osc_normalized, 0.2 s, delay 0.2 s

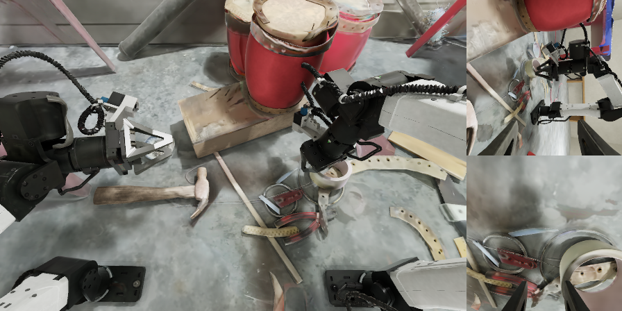R 268 -191 89, -4 12 -99, 44 -89 -13, 37. L 244 135 223, 28 -92 -27, -10 -30 95, 61. Camera 55 0 562, 45 1 -89, 2 -100 -1

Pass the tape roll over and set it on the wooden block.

[0.002, 0.001, 0.000, -0.001, 0.001, 0.004, 0.19, -0.001, 0.000, -0.002, 0.000, 0.000, 0.000, -0.28]
